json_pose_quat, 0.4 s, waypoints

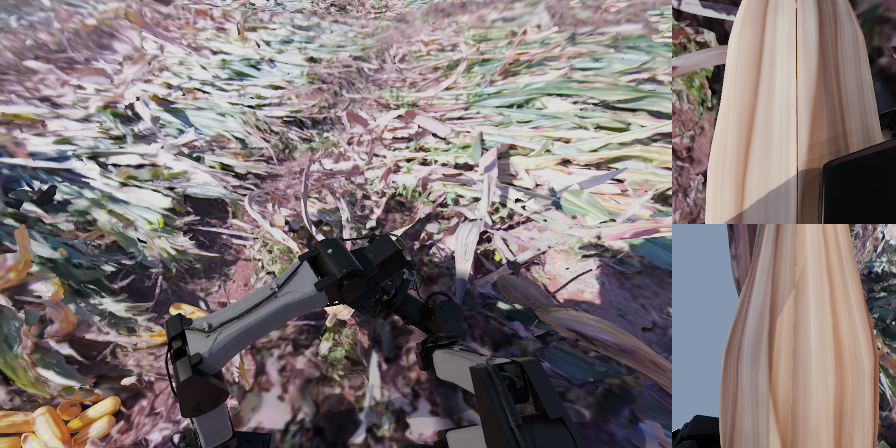R 293 -52 439, 44 87 24, 9 22 -97, 85. L 270 -22 446, 55 0 -83, -39 -89 -25, 60. Camera -113 -19 1023, 70 5 -71, 6 -100 -1
{"right": {"position": [0.293, -0.052, 0.439], "rotation": [0.767, -0.600, 0.149, -0.173], "gripper": 0.085}, "left": {"position": [0.270, -0.022, 0.446], "rotation": [0.067, -0.930, 0.230, -0.280], "gripper": 0.060}}

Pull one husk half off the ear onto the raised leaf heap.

{"right": {"position": [0.308, -0.053, 0.437], "rotation": [0.759, -0.601, 0.165, -0.186], "gripper": 0.070}, "left": {"rotation": [0.068, -0.930, 0.230, -0.280], "gripper": 0.054}}
